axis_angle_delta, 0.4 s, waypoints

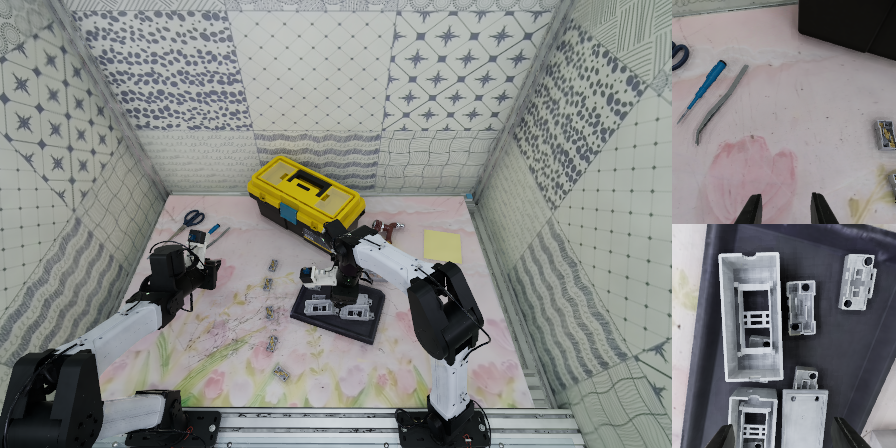R 303 -73 79, -2 17 -99, 100 -6 -3, 54. L 373 278 125, 80 -14 -59, -17 -99 0, 28. Camera -109 -63 886, 63 0 -77, 0 -100 0

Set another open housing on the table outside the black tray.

right position: -1.1 2.2 1.8; rotation: 0.94 -0.30 -0.15 4.7; gripper: 5.4
left position: 0.0 0.0 0.0; rotation: 0.39 -0.55 0.74 0.1; gripper: 2.9
